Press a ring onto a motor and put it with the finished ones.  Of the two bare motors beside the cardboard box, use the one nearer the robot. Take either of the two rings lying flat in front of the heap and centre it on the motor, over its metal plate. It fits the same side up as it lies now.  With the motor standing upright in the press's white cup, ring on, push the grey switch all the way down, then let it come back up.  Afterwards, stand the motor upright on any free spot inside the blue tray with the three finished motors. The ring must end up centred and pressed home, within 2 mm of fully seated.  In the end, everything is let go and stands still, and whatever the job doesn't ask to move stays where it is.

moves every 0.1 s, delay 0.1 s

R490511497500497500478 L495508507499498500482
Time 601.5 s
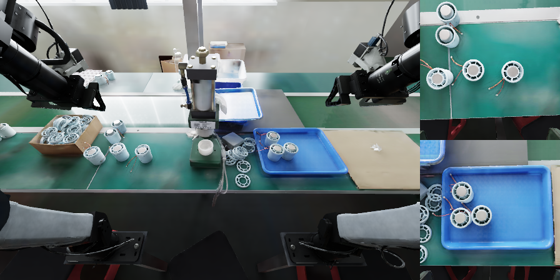C548 R593564343499588548600501500093 L416567341500590544600501498092

R480522494499494500478 L490516513499497500482
R473526491500492500489 L486522519498495500491
R471522490502492499500 L483524520498494499500
R470522489503492499500 L482523520498494499500
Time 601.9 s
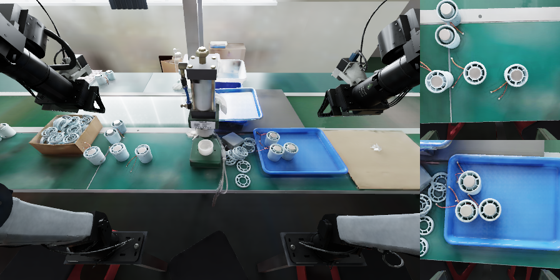C548 R586573342495589545600501508071 L413572345500591542600501500075

R471523490502493499500 L483522519498493499500
R472525490501493500500 L483522520498493500500
R473525491501494500500 L483523520498493500500
R473524490501494500500 L482523519498493500500
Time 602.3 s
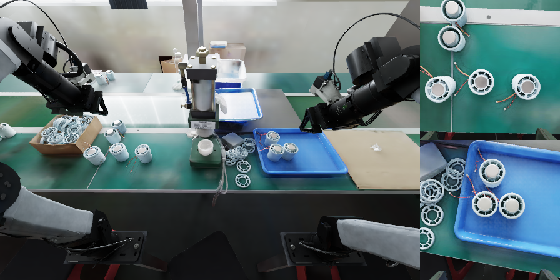C548 R576583338491590544598501520071 L409580351499592539600499505075

R473524490501494500500 L481523519498492500500
R473524491502494500500 L481523519499492500500
R473525492502494500500 L481523519498492500500
R473525491501494500500 L481523519498492500500
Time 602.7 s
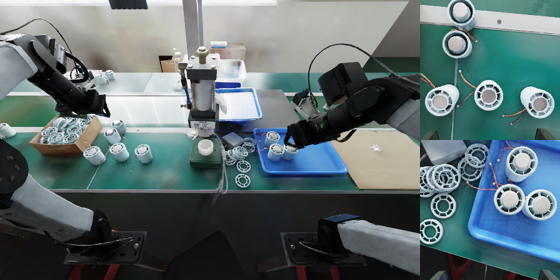C548 R565595334486590542595500531071 L403589358497593537599499511075

R474525491501494500500 L481523520498492500500
R474525491501495501500 L481522520499492500500
R474525492501495501500 L481523519499493500500
R473525492501495501500 L480522520499493501500
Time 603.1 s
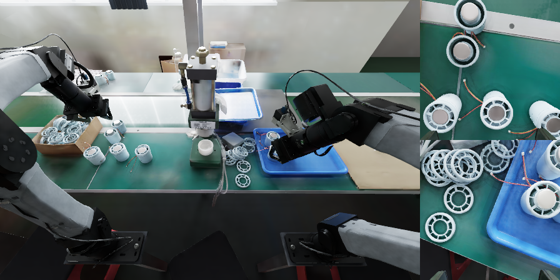C548 R555605331483590539591500541071 L398598364496594534599498517075

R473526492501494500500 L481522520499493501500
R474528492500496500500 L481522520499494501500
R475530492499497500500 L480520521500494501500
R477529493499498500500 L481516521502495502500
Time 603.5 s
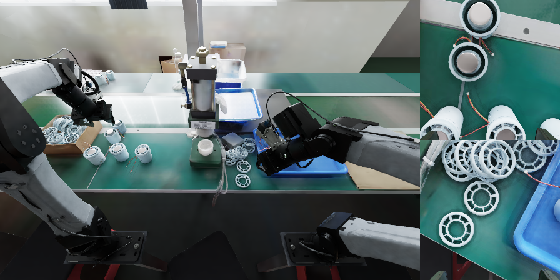C548 R546615328479590538587500549071 L394608369496596529598498521075

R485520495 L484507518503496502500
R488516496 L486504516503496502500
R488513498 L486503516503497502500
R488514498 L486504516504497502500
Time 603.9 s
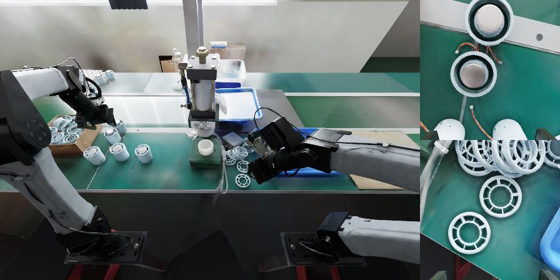C548 R540622326478590537586500551071 L392614372495596528597498523075

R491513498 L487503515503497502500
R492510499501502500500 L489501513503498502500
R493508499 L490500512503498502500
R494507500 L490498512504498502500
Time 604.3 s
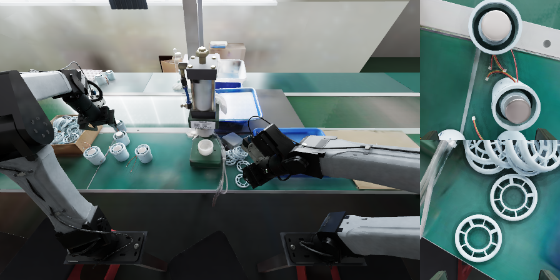C548 R538626325479590537586500551071 L390617374495596528597498524075

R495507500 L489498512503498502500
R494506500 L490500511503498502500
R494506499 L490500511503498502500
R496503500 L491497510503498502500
